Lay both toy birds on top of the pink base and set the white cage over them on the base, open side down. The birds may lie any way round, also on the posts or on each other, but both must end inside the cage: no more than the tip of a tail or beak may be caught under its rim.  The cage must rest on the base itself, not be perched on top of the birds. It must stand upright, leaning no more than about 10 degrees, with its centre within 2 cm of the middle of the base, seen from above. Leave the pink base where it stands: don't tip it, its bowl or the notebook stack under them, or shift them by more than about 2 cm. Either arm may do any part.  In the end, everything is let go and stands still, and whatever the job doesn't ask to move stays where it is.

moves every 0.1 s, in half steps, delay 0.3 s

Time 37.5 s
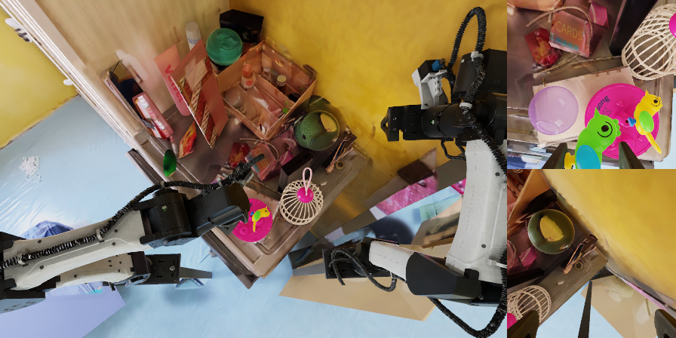C568 R580639332496587549600501507094 L488670295532585542580500439040

L528500495512488497500
L526498497512488495500
L524492503512488493500
L524486505512488491500
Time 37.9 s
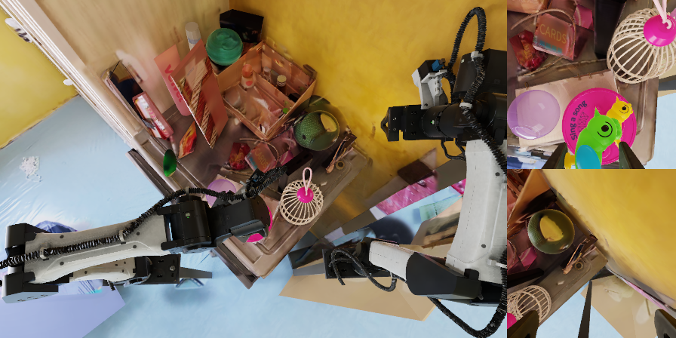C568 R580639332496587549600501507094 L495671290531585542580501440040

L526484505512490491500
L526484505512492491500
L528486505512492491500
L526486505513492489500
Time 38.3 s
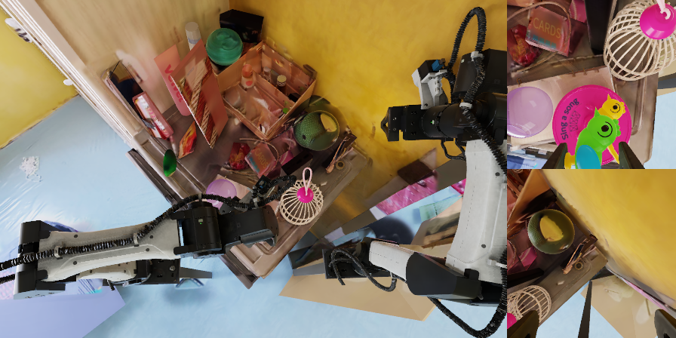C568 R580639332496587549600501507094 L497673289529586542581502441040

L524484507515492489500
L520480511515492489500
L515480513513492489500
L515480513513492489500
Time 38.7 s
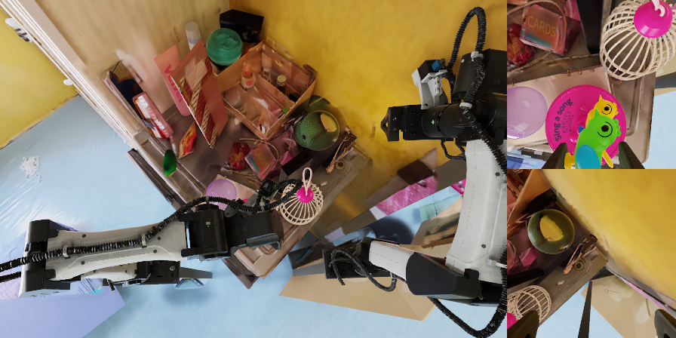C568 R580639332496587549600501507094 L499674288529586542581502441040

L515480513513492489500
L515480513513492489500
L513480513512492491500
L513480513512492491500
L512482511512492491500
L512484509510494492500
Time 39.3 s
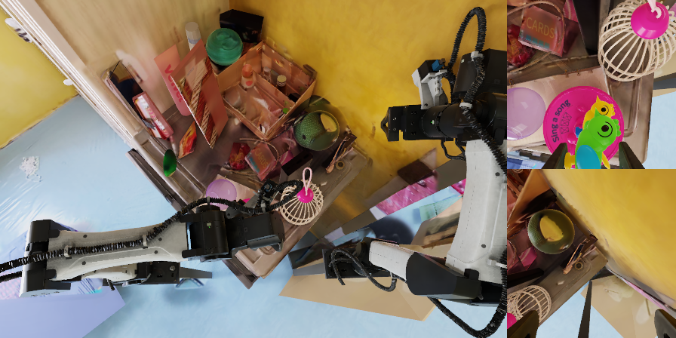C568 R580639332496587549600501507094 L499674288529586542581502441040

L510486508510494492500
L510486508508494494500
L508486508508494494500
L508486508508494494500
